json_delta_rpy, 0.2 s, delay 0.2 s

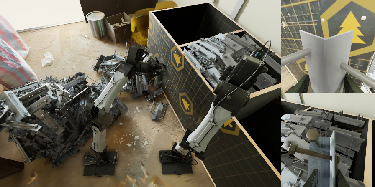R 219 -420 526, 66 -64 -39, -70 -71 0, 29. L 384 -135 379, 20 -91 -36, 1 -37 93, 56. Camera -166 0 964, 56 -2 -83, -2 -100 1

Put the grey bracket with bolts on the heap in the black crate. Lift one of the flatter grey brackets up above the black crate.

{"right": {"position": {"x": -6.0, "y": 6.4, "z": 21.4}, "rotation": {"roll": -3.8, "pitch": -3.8, "yaw": 0.2}, "grip": 0.32}, "left": {"grip": 0.16}}
